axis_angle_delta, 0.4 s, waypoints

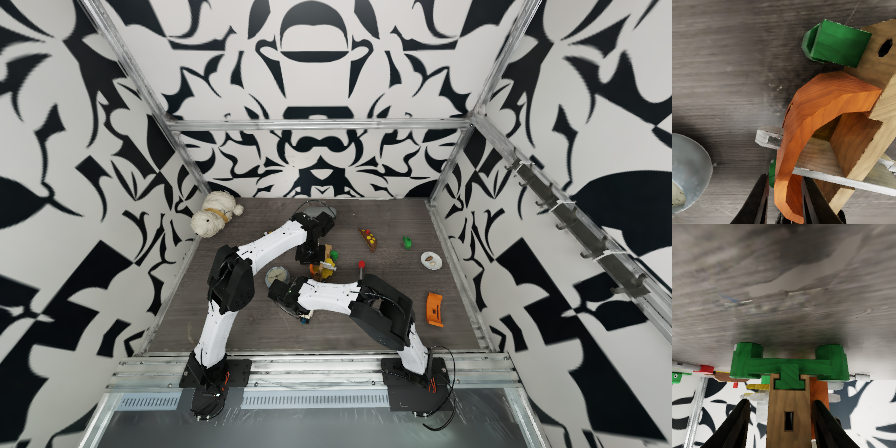R 269 6 54, 66 -22 -72, 29 96 -3, 45. L 335 27 72, -1 3 -100, -4 -100 -3, 22. Camera -54 -57 801, 63 -1 -78, -1 -100 1

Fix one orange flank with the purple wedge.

right position: -2.7 1.2 3.8; rotation: 0.31 -0.88 0.37 1.1; gripper: 4.6
left position: 2.9 3.1 2.9; rotation: 0.14 -0.73 0.67 6.8; gripper: 4.7
